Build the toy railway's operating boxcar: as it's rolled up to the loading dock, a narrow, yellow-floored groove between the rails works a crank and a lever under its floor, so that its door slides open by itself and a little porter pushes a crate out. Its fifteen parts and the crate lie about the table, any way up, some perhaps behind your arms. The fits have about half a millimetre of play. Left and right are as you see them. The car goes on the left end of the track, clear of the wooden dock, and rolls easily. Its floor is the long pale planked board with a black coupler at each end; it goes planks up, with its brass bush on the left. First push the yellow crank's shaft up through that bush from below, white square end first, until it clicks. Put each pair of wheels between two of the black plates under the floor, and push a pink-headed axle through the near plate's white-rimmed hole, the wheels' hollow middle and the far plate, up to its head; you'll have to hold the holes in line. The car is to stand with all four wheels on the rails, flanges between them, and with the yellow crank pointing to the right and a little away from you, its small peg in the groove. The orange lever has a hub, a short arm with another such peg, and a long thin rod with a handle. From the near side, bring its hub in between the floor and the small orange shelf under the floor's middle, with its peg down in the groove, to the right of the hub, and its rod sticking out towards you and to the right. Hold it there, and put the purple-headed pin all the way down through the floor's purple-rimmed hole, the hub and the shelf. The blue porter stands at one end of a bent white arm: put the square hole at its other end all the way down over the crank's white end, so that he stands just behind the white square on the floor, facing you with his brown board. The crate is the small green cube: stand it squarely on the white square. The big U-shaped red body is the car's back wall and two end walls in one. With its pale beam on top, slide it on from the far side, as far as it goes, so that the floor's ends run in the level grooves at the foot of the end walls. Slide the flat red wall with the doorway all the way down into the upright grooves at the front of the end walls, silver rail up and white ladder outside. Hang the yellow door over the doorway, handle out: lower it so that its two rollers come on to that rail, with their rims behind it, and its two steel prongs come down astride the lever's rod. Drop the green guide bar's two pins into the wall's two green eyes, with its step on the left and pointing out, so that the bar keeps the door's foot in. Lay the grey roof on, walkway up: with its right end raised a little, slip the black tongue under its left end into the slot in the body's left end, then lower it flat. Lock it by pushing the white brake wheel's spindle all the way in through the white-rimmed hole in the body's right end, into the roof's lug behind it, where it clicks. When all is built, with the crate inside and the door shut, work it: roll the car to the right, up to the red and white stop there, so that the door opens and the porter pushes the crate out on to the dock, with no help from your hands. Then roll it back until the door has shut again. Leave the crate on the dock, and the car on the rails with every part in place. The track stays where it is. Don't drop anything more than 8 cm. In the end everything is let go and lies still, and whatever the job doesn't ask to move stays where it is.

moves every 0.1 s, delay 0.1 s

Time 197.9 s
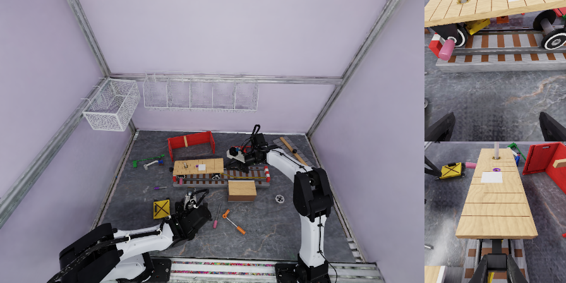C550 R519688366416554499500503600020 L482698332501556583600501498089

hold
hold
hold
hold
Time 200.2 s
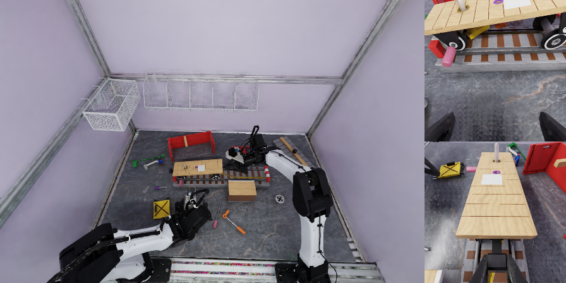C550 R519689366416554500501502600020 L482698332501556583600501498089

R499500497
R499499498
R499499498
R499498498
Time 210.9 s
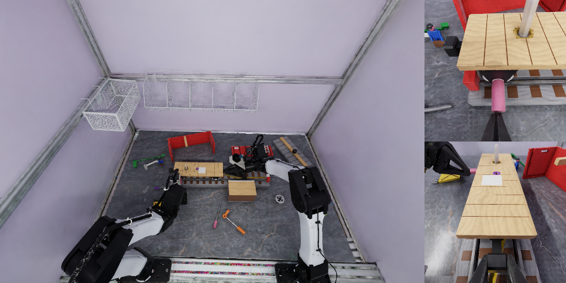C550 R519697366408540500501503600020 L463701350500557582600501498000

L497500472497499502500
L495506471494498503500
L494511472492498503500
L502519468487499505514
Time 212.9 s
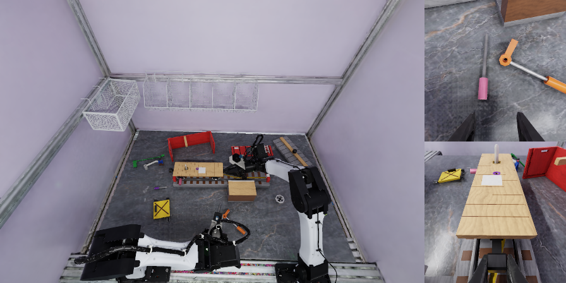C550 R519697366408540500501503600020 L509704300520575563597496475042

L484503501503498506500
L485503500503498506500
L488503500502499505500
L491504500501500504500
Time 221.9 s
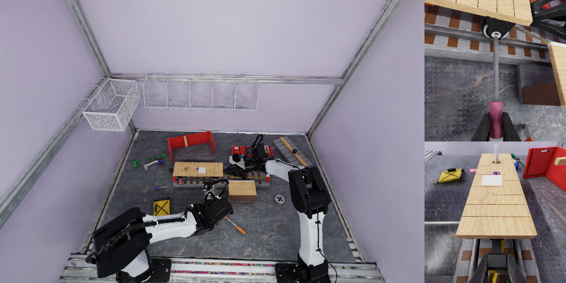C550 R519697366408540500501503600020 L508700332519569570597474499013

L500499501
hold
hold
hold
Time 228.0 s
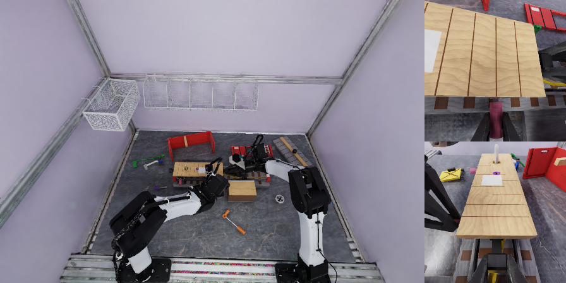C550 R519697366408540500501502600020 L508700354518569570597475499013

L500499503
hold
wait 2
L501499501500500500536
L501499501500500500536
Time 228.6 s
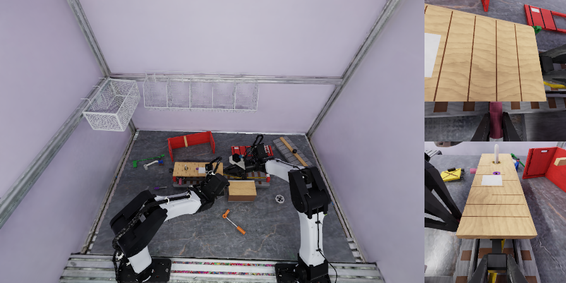C550 R519697366408540500501502600020 L508700354519569570597475499017

L500500500500500500526
L499505494
L498507493498501502500
L498507493497501502500
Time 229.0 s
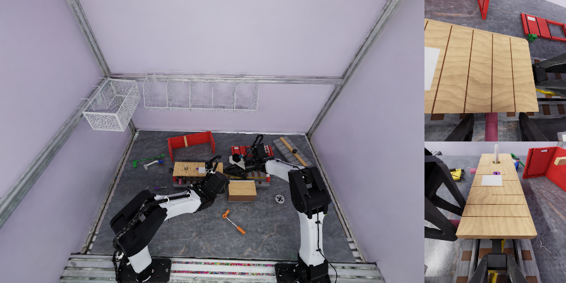C550 R518697366408540500501503600020 L509698357519566572596473499047

L498507493497501502500
L498507493498501502500
L498507494
L498505495
L499502497
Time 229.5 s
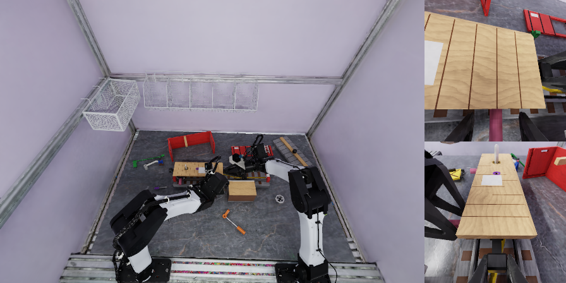C550 R518697366408540500501503600020 L508700355518568571597474500047

hold
hold
hold
L501498500
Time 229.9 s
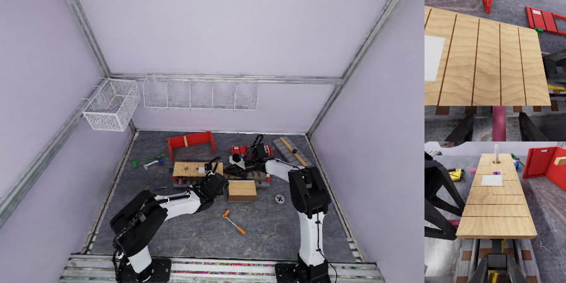C550 R518697366408540500501503600020 L508700355518568571597475499047

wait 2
R500500500501499500526
R500500500501499500526
R500500500501499500522
R500499502
R499499502
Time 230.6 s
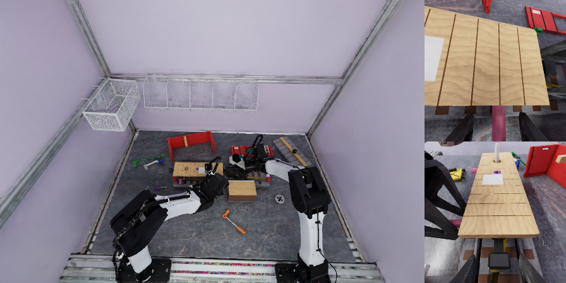C550 R519698365408540499501505600045 L508700355518568571597475499047

R499499502
hold
hold
hold
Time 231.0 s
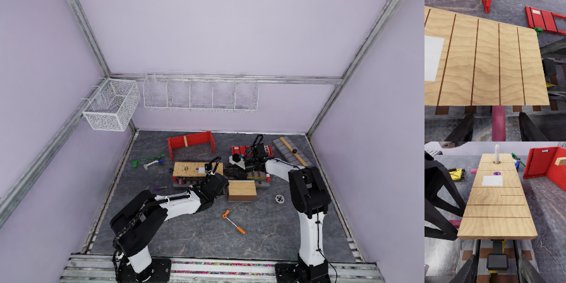C550 R519697365408540499500503600045 L508700355518568571597475499047

hold
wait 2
R504500499499500500500 L499497494499500501500
R509499498498500499500 L496496487498500502500
R512497498 L493493480497500503500
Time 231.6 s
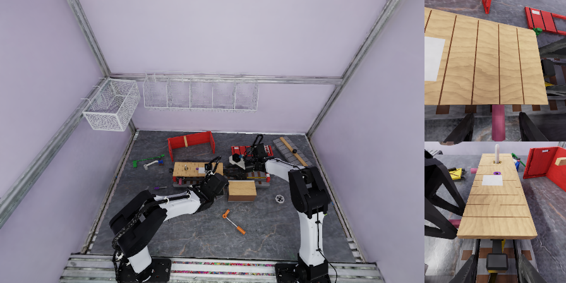C550 R519697366408540499500502600045 L508699354519568571597475499047

R513495498 L490493476496499504500
R514494495496500500500 L485491469495499506500
R514493492495499500500 L480490464493498508500
R517489493497499501500 L466484464490502511500
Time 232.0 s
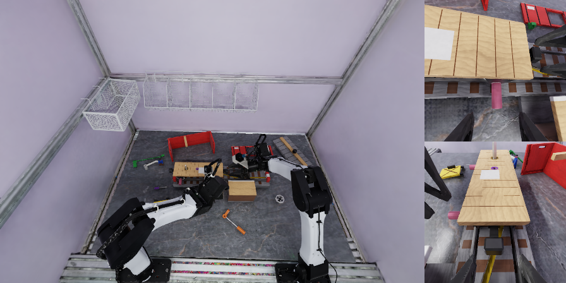C550 R523698366409541500502504600045 L506695347519570569597477496047

R518485496 L454480468487506512500
R515482497500499501500 L435483477484512516500
R511481497 L422490484481517519500
R506479495 L421494481481522519500
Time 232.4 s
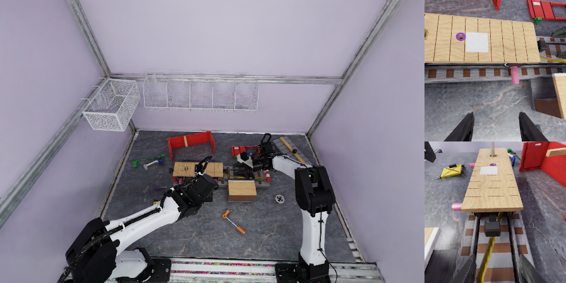C550 R529697367409542500502505600045 L492684341516576563599485493047

R503476495498499501500 L428491475482527517500
R499467495497499500500 L447483472487528511500
R496459495496499499500 L461478474492526507500
R491448492496500496500 L479482480496521504500
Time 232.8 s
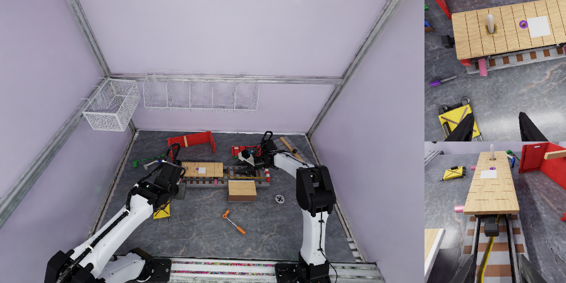C550 R530693368409542499502507600045 L465680337511585551598499480047

R487443486496501494500 L489487487498517503500
R484443476495502490500 L499493493499512501500
R480447467494502487500 L502495498499507500500
R480457459493504484500 L503495501500504499500
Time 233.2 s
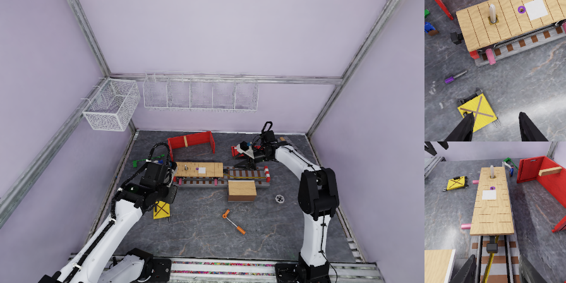C550 R526679367411546499502507600045 L460677333515587547594503466047

R482467454492506482500 L503495502
R487478450492508481500 L503494503
R491487447492510480500 L502494503
R497498445491512480500 L502495503
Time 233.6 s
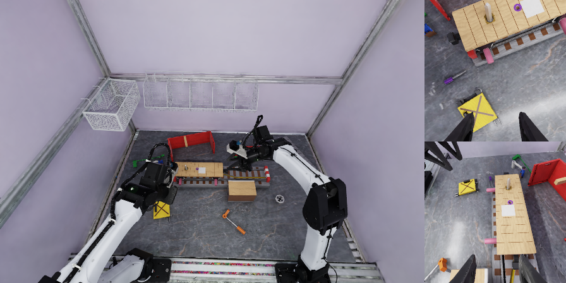C550 R518667354419558498505510599045 L461676332516587547593503463047

R500502447493514480500 L501498502
R505507448495515480500
R508509450497516481500
R512512453499518483500
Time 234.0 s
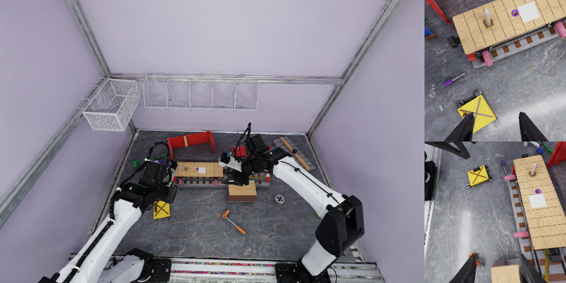C550 R515668337430572499514515598045 L461675333517586547593502463047

R515515457502519484500
R518518462504520486500
R520519466506521488500
R523522470508522491500
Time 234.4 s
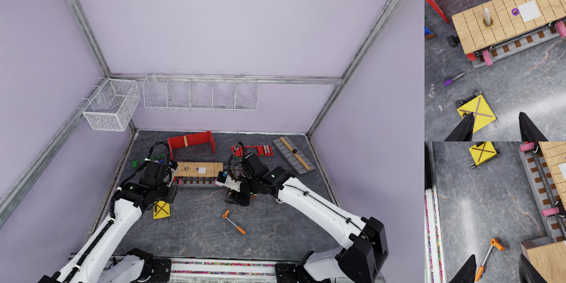C550 R517674319444582505528513595045 L461675333517587547593502463047

R524523473509522492500
R526525478511522495500
R526525483512523497500
R527528486512523500500
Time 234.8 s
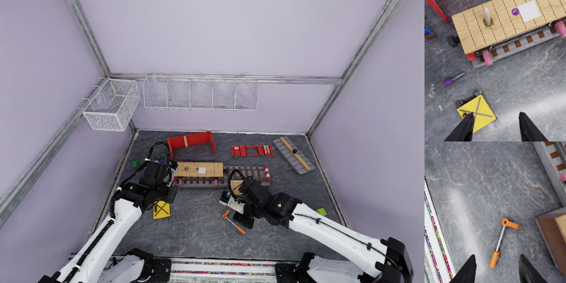C550 R524683306454587517542504591045 L461675333517587547593502463047

R527528489512522502500
R525527493512520503500
R522526496511519504500
R517522500510516505500
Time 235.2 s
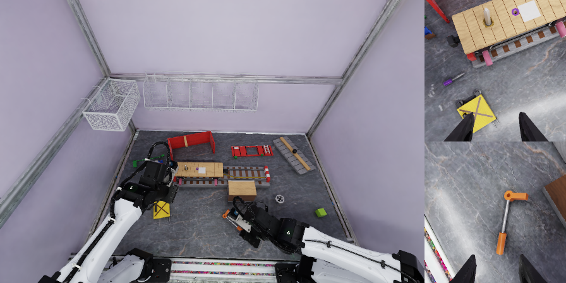C550 R532695298461587529554496584045 L461675333517587547593502463047

R515519502509514505500
R511514503507511504500
R508511503506508503500
R505505505505506503500
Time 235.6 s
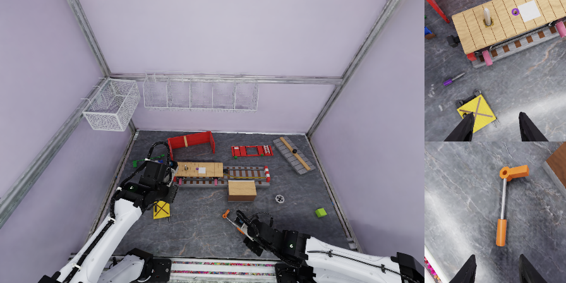C550 R537704295464586536561492579045 L461675333517587547593502463047

R503501506504505503500
R502498506504504503500
R502498505504504503500
R503498504504504503500
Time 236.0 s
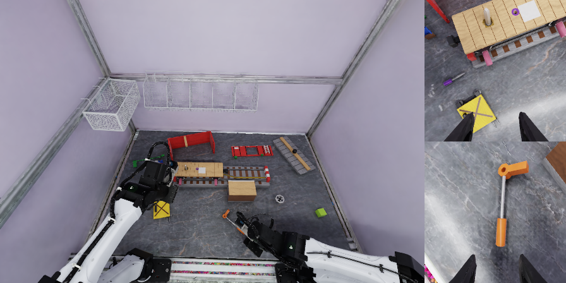C550 R537705295464586537562492578045 L461675333517587547593502463047

R503498504504504502500
R503499504503503502500
R501499503502502501500
hold
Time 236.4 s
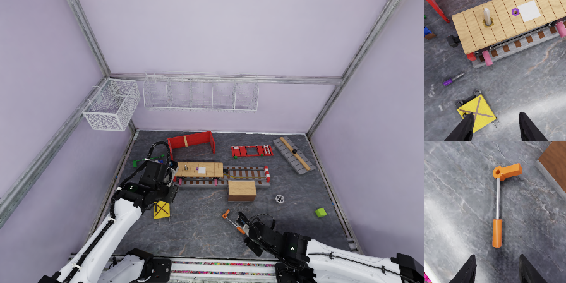C550 R538704297464584540564491576045 L461675333517587547593502463047

hold
hold
hold
hold
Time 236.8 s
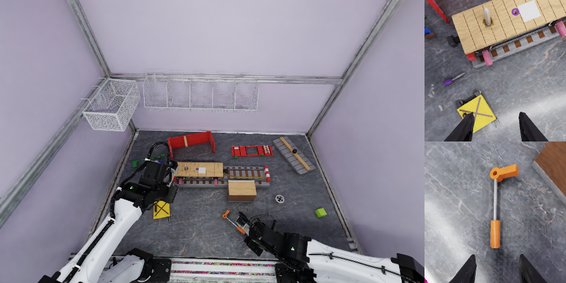C550 R538704297464584541565491575045 L461675333517587547593502463047

R490504506501500503495
R479507514502501506495
R479516517501501504500
R481521516501500502500
R489519512500499501500
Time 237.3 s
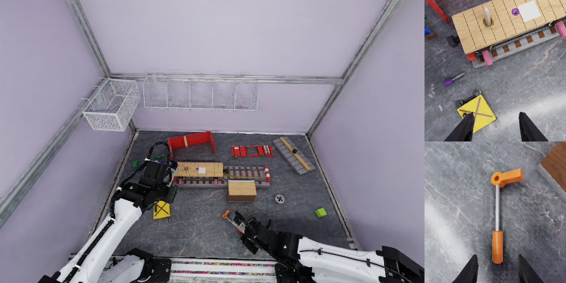C550 R534709300464583542566491575041 L461675333517587547593502463047

R494518507499498499500
R496509504
R497505502
R497502501
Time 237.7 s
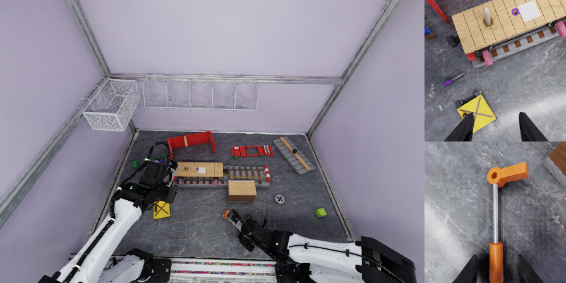C550 R533713302465584542566490574041 L461675333517587547593502463047

R499503500
R500503500
R501504500
R501503500
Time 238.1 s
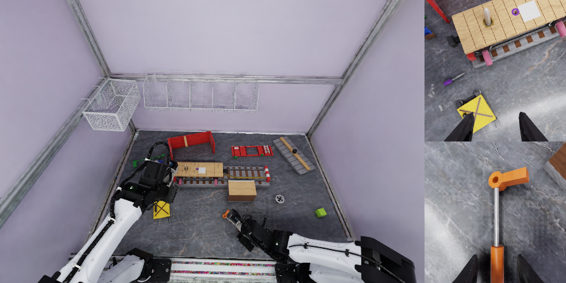C550 R533713302464583542566491575041 L461675333517587547593502463047

R500502499
hold
hold
hold
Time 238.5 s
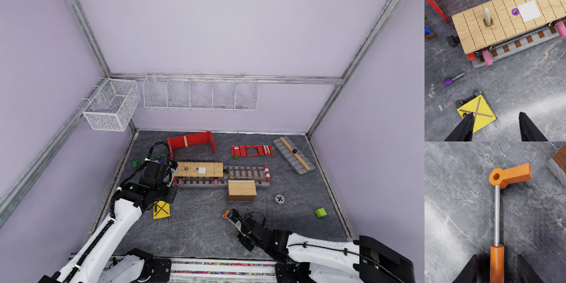C550 R533714302464584541565491575041 L461675333517587547593502463047

R500500500500500500460
R500500500500500500460
R500500500500500500483
R500500500500500500488
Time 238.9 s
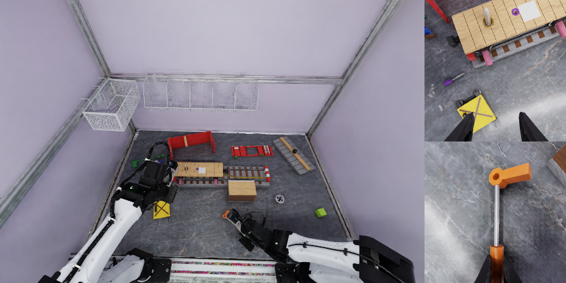C550 R533714302464584541565491575013 L461675333517587547593502463047

R500500500500500500488
R500500500500500500488
R507497497498500496490
R513494494497500493490
R509484496498500495490
R502474499500500499490
R495472503502500502490
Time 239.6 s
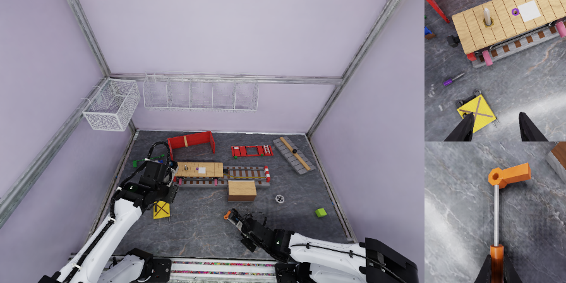C550 R535712301467586539565490576013 L461675333517587547593502463047

R492475504502500504490
R495484503
R497489502
R497490502
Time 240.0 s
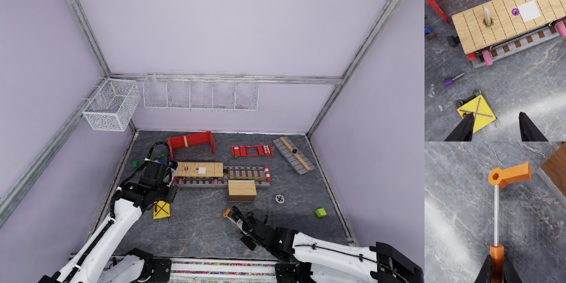C550 R534708301465585540565491576013 L461675333517587547593502463047

R496489502
R496489503
R495489503502501502490
R495490503
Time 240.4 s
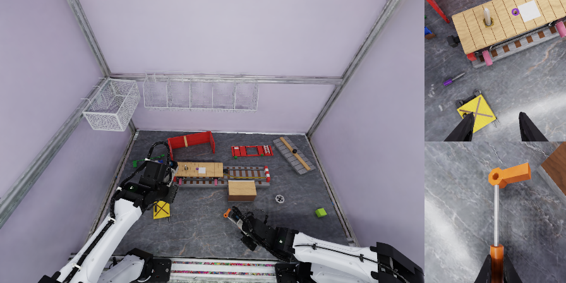C550 R534707301465585540565491576013 L461675333517587547593502463047

R498494502
R501498501
hold
hold
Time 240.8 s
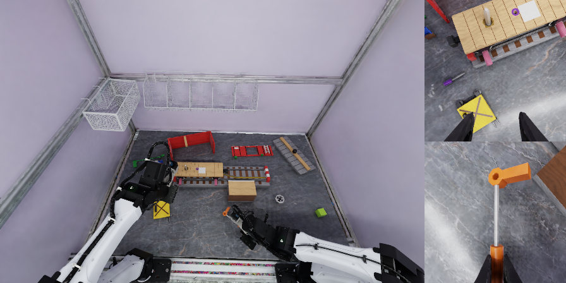C550 R533705302464584541565491576013 L461675333517587547593502463047

hold
hold
hold
hold
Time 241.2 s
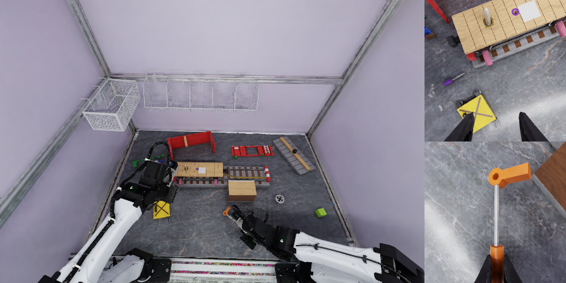C550 R533705303465584542565490575013 L461675333517587547593502463047

hold
L497502501496494498500
L494504501492488495500
L488505505487476491500
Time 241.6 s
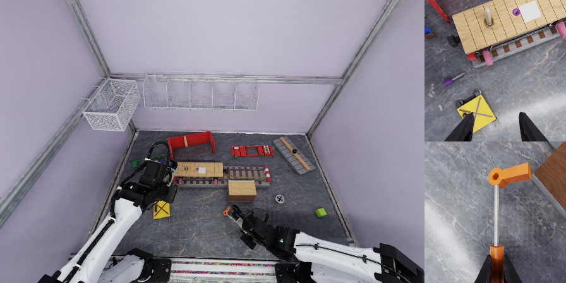C550 R533705303465584542566490575013 L461676334517587546594501465047

L484506507484467487500
L483508509482461484500
L482509509482457483500
L482512508481455482500
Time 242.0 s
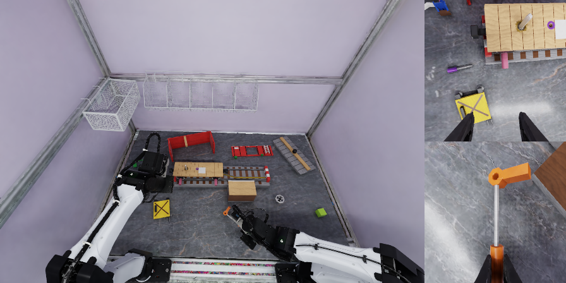C550 R533705303465584542566490575013 L455677339511591539599489497047

L482512507481454482500
L481514506481453483500
L481516505481453484500
L480518504482452485495
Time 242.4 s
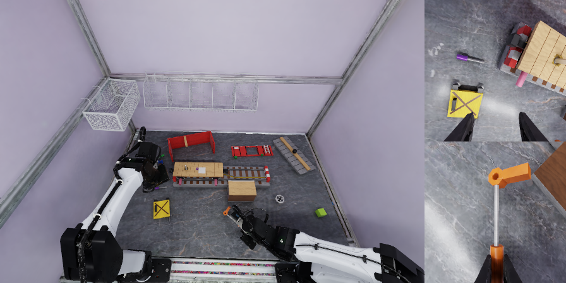C550 R533705303465584542566490575013 L448680345510595528587478544047

L480520503482452485495
L479523503482452486500
L478525503482451486500
L477530502482451487500
